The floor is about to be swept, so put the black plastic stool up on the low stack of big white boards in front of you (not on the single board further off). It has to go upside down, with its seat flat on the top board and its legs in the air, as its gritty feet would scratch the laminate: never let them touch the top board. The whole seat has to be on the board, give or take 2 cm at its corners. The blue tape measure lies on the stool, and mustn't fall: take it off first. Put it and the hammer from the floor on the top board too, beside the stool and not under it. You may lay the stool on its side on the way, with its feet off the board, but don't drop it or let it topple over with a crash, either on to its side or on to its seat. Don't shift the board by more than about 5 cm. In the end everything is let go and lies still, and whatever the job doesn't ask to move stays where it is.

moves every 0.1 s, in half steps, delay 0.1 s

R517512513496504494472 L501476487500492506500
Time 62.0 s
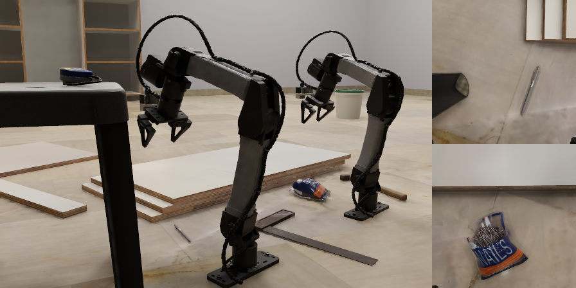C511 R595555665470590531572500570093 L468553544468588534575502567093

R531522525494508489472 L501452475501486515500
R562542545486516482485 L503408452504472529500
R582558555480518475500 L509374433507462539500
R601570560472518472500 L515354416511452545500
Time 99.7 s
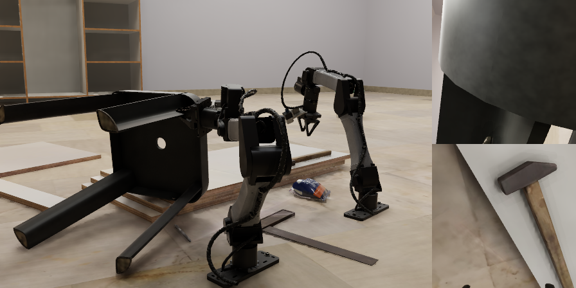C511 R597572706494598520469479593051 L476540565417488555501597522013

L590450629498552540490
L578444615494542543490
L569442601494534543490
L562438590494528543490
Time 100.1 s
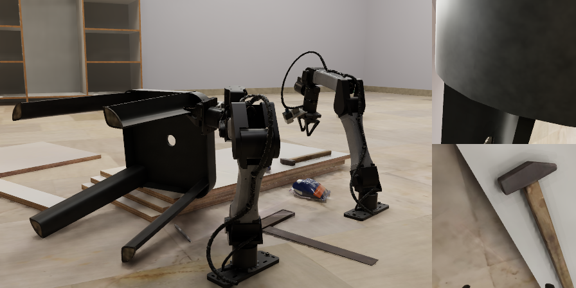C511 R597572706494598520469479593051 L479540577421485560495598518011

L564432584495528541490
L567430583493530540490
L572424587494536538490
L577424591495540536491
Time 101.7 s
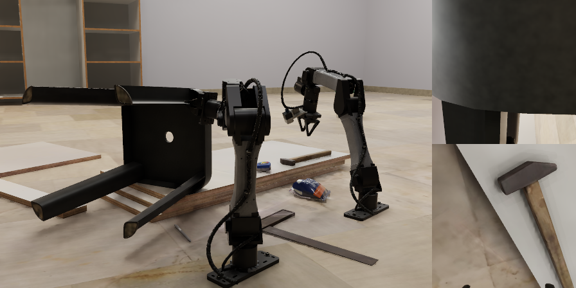C511 R597572706494598520469479593051 L477536596421488561482598497008

L523612564424532520493
L527612564424530520493
L531614563424530520493
L531614563424530520493
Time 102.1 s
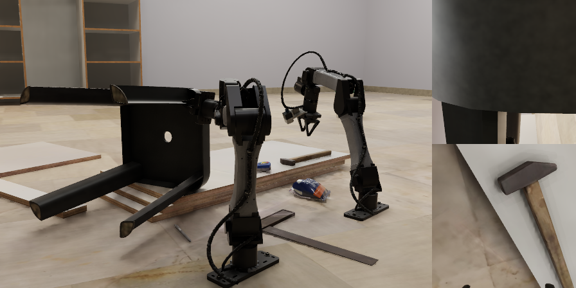C511 R597572706494598520469479593051 L476536596422488562482598496007

L532614562426530521493
L532614562426530521493
L532614562426530521493
L532614562426530521493
L532614562426530521493
L532612562426528519493
L531612559427528517493
L529610552430524516493
L529610547430524514493
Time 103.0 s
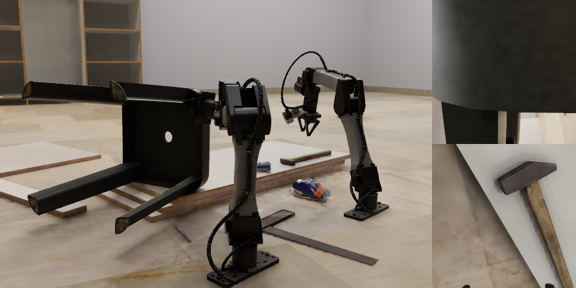C511 R597572706494598520469479593051 L476536598424487564479598495007

L529610547430524514493
L534582556436528521493
L540556562441534525493
L546524571450538530493
L550494577459542536493
L553484580465546536493
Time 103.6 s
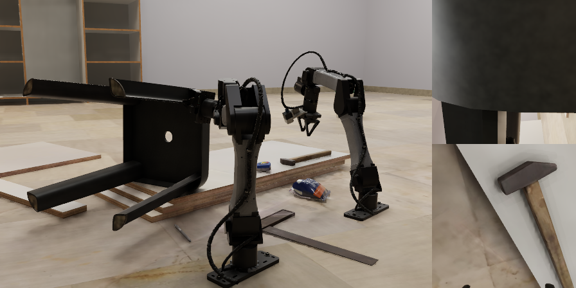C511 R597572706494598520469479593051 L476536600425488565478597493007

L556476579472548534493
L552482578480546531493
L550486577486546525493
L541496571492542521493
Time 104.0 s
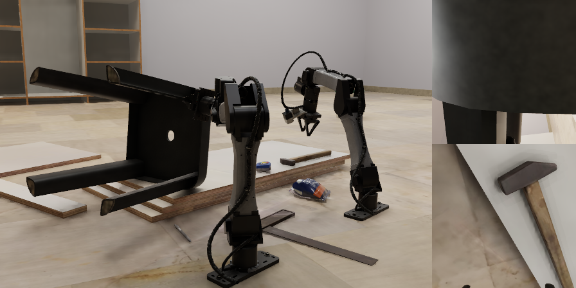C511 R597572706494598520469479593051 L475534605431487571472596490007

L536506567496538516493
L527518559495534513493
L515528555491528512493
L501540548482522513492
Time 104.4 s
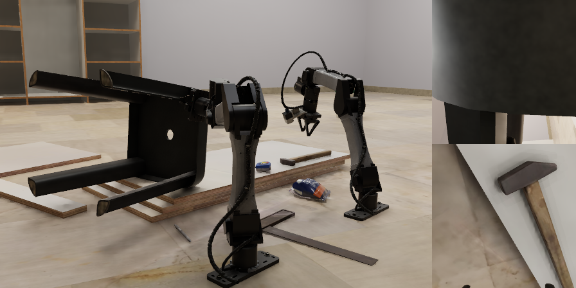C511 R597572706494598520469479593051 L472535610433484573473596496008

L491552546473520513492
L484550537466514515492
L477548527461510517492
L484548524461508517492
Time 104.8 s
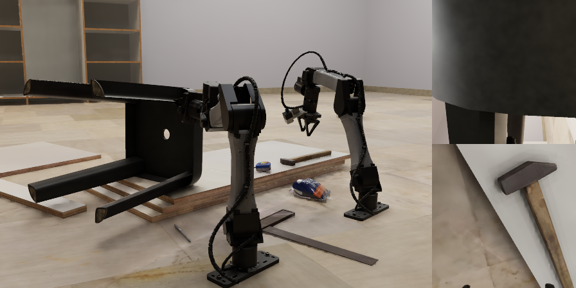C511 R597572706494598520469479593051 L467536612434482573475597501008

L491548522461506517492
L500548522461506517492
L502548522461506517492
L502548522461504517492
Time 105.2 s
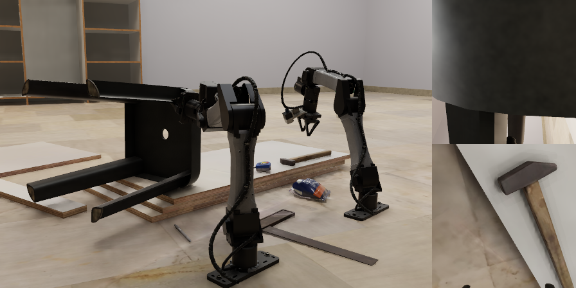C511 R597572706494598520469479593051 L465536612435482574475597501008

L500548522461504517492
L500548522461504517492
L502548522461504517492
L511548521463508514540
L523548519466514511540
L527548519467514509540
L534550517467514509516
L552554498466514511510
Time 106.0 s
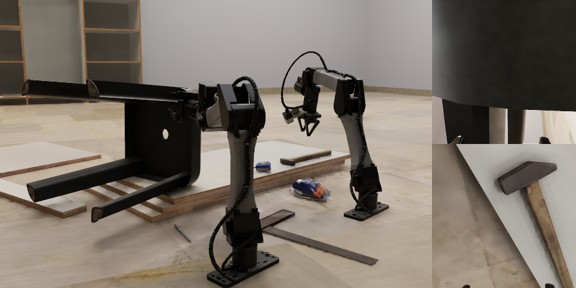C511 R597572706494598520469479593051 L464536611434482573475597501055

L566558478464514510500
L588556454465512512500
L603542439469512514500
L591540447485512499500
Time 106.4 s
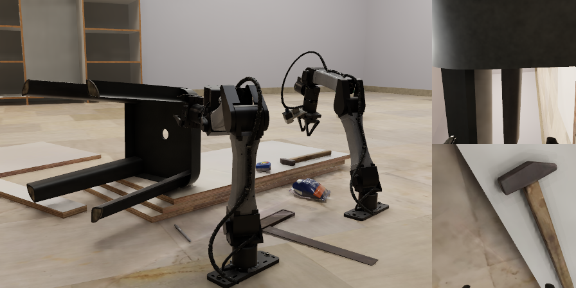C511 R597572706494598520469479593051 L471540606436484575476597500061

L572540463498510482500
L544542491525510452500
L531546510545514427500
L526546516562516410500
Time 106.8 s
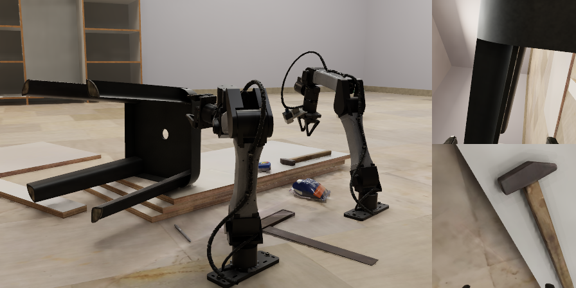C511 R597572706494598520469479593051 L479538599435482573487598513061

L524546522571518403500
L525546529578520401500
L525538529583520401500
L526528527588520403500
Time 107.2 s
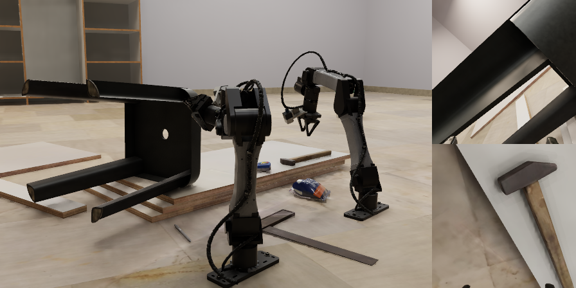C511 R597572706494598520469479593051 L482540601428482567533576556061

L529524526590520404500
L529524526591520406500
L528528528591520408500
L530532528592522411500
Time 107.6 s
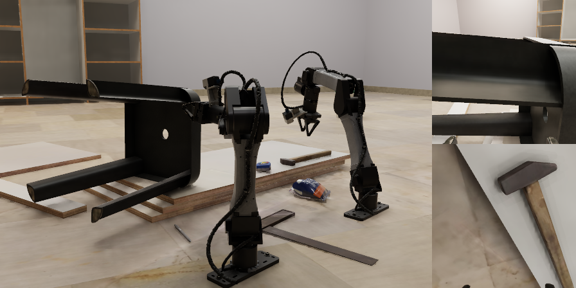C511 R597572706494598520469479593051 L485535604422482559561497579061

L529534530591522413500
L532534529593522413500
L532534529592520415500
L530534528576518430500
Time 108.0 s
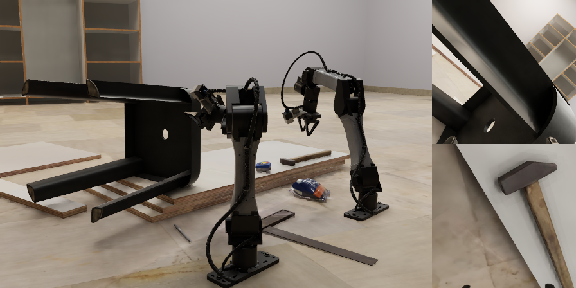C511 R597572706494598520469479593051 L486531604417484554546426549061

L530536528557518445500
L526536527522516470500
L526536527495514490500
L525532529478512502500
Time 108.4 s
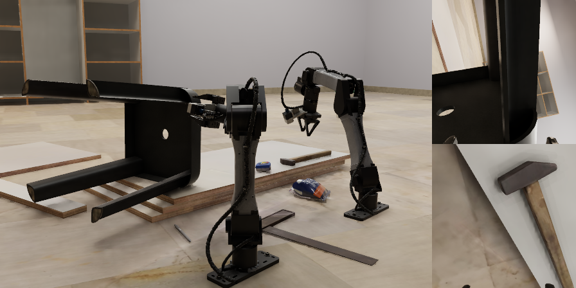C511 R597572706494598520469479593051 L486530602415487550521403510061

L527532532467512509500
L528534532461512513500
L528536532458512514500
L528538532456512515500
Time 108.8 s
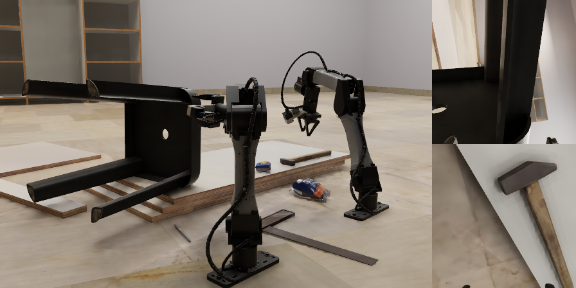C511 R597572706494598520469479593051 L485529601414487549516401501061

L528538534456514515500
L528538534456514515500
L528538534456514515500
L528538534455514517500
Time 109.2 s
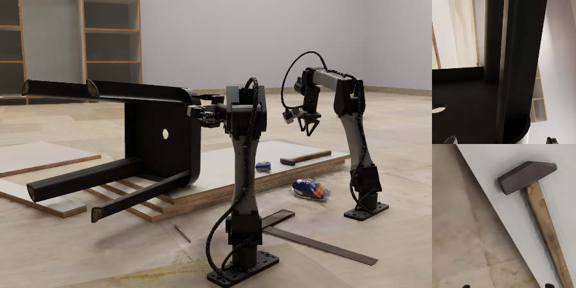C511 R597572706494598520469479593051 L485529601414487549515401500061

L528536534455512517500
L528538534455514517500
L528538534453512516500
L528538534453512516500
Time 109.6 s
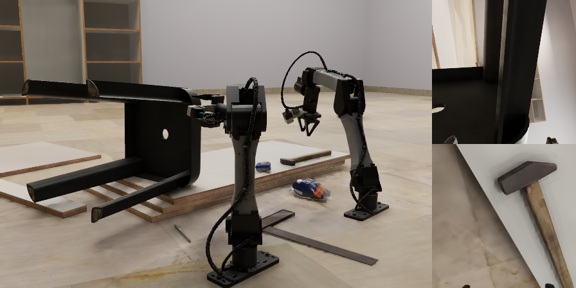C511 R597572706494598520469479593051 L485529601414486549515401499061

L528538534453512516500
L528538534453514516500
L528538534453514516500
L528538534453514516500
L528538534453514516500
L528538534453514516500
L526538533455512517500
L520534527458510514500
L512530519465504512500
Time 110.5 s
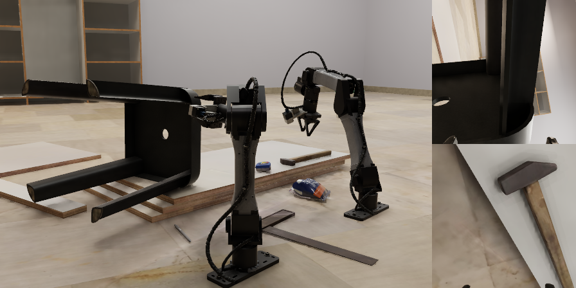C511 R597572706494598520469479593051 L488530603416487553517402504061

L508528514468502511500
L506524513470502510500
L504524512473502509500
L504524512473502509500
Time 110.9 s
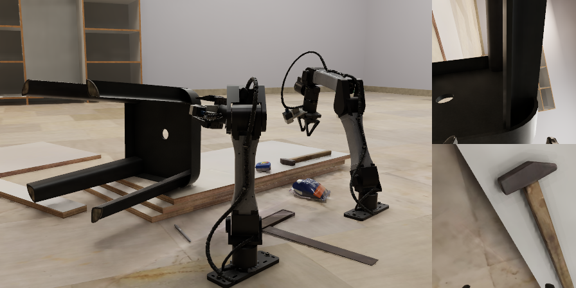C511 R597572706494598520469479593051 L488531604417488554519402507061

L505522510473502509500
L503522510473500509500
L492518510481498506500
L479510509489496502500
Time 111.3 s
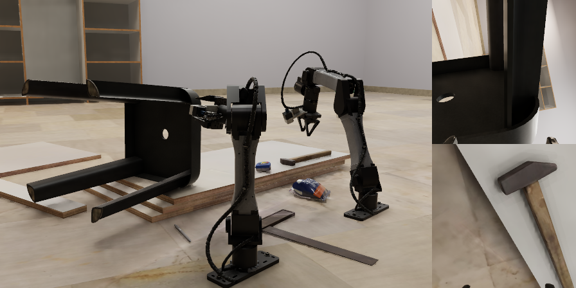C511 R597572706494598520469479593051 L488531604417488554519402507061

L456504520491494501500
L438500528491492501500
L430502533487492501500
L434510537481496504500
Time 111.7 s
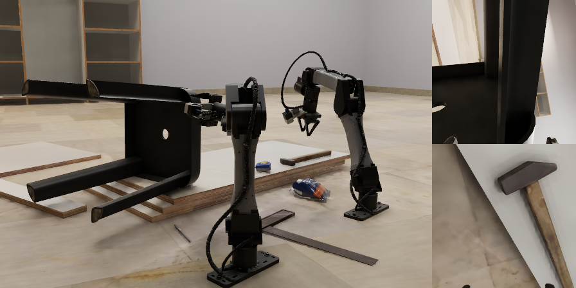C511 R597572706494598520469479593051 L484529606415487552517402503061

L448516536480500503500
L455520534477502504500
L463520531478500502500
L467520526478500502500
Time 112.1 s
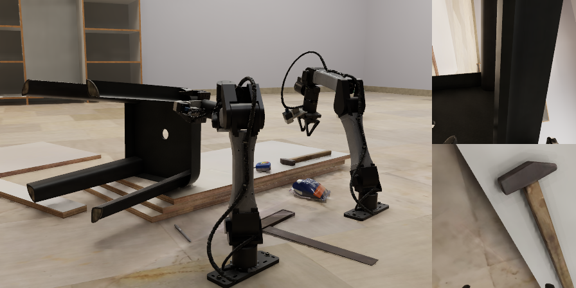C511 R597572706494598520469479593051 L473527610414486549517401501061

L476522519478500502460
L484524513477500504460
L492526510477500504460
L494526511477500504478
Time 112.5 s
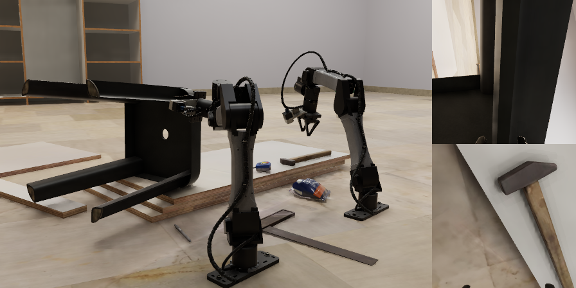C511 R597572706494598520469479593051 L471526612414487549516401502017

L493522508480500503488
L493518506484500502493
L493518506484500502493
L493518506484500502493
L493518506484500502493
L493518506484500502493
L493518506484500502493
L495518507484500502493
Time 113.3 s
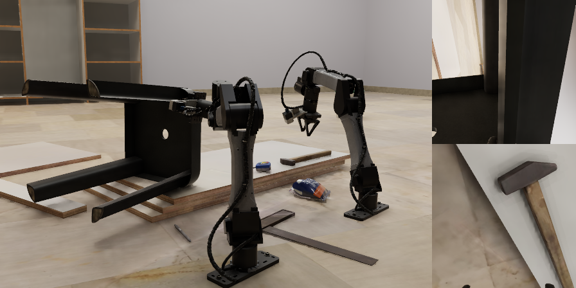C511 R597572706494598520469479593051 L471527612414487549517402505007

L493518506487500501493
L495516507489500500493
L495516507489500500493
L495516507489500500493
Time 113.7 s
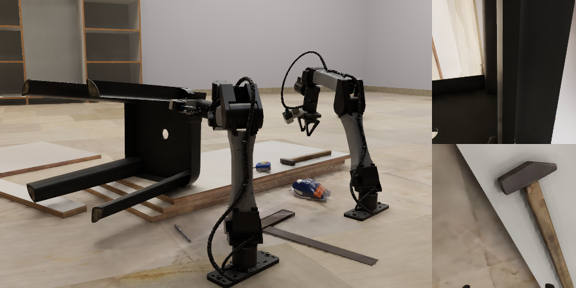C511 R597572706494598520469479593051 L471527612414488549518402506007

L496518505489500500493
L496516505489500500493
L496516505489500500493
L496516505489500500493
L504504517482500508493
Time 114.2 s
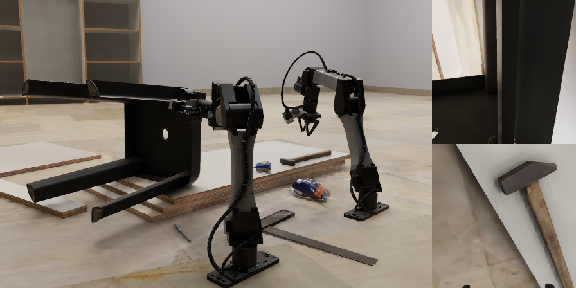C511 R597572706494598520469479593051 L470527612414488549517402506007

L513492527475498514493
L533480549467500526493
L550470564457502535493
L563474575448502542493
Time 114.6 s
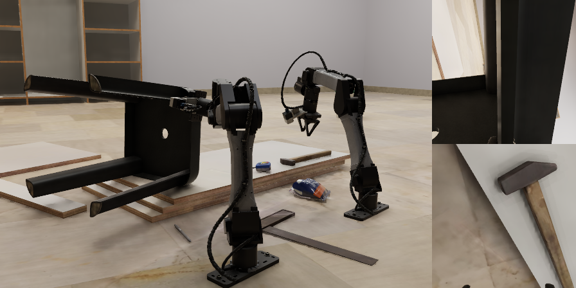C511 R597572706494598520469479593051 L472526617414487550520403511007

L569480584442502546493
L572502587437502549493
L572522587434500550493
L569540582434498550493
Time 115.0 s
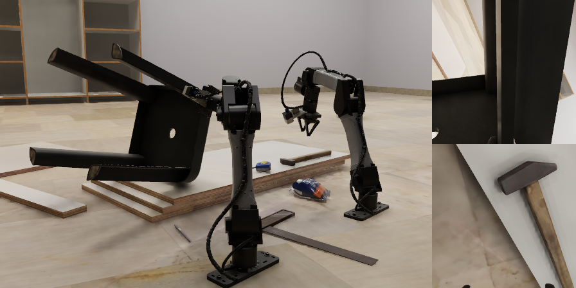C511 R597572706494598520469479593051 L483524632419483556536411526007

L569554578434496550493
L558566567437492549493
L547572556439486547493
L523580541444478547493
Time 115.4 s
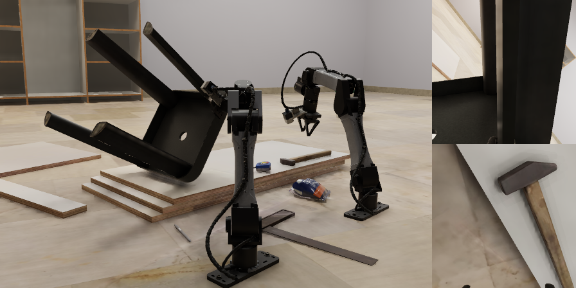C511 R597572706494598520469479593051 L500528646429479567557427537007

L499582530449472545493
L472580522456468541493
L453564512469468537494
L445544505482470530493
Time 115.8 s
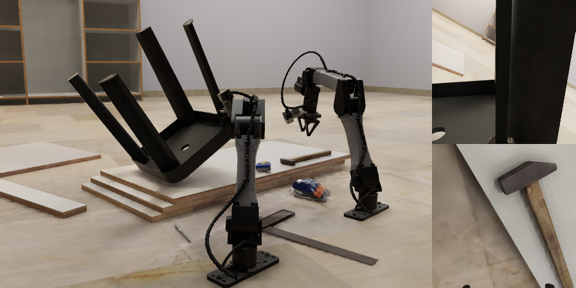C511 R597572706494598520469479593051 L510546658438481576576461552007

L441530499493470525493
L442516495504470519493
L446502495512472513493
L451482488524474505493
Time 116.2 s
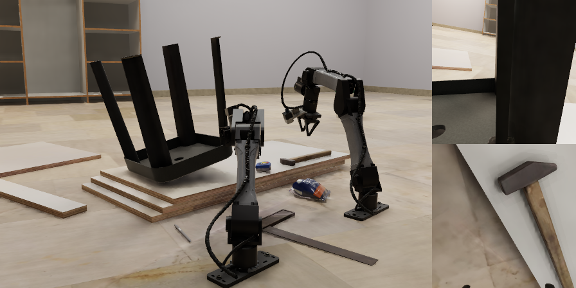C511 R597572706494598520469479593051 L512565665443484581582491556007

L457464484532476499493
L464450478538476495493
L469444475541476494493
L474440473540478492493
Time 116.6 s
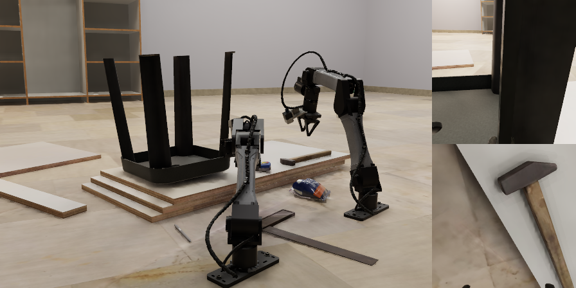C511 R597572706494598520469479593051 L513577669445485582583504556007

L478436472540478492493
L482440474533478493493
L485448477525480497493
L496470481514482503493
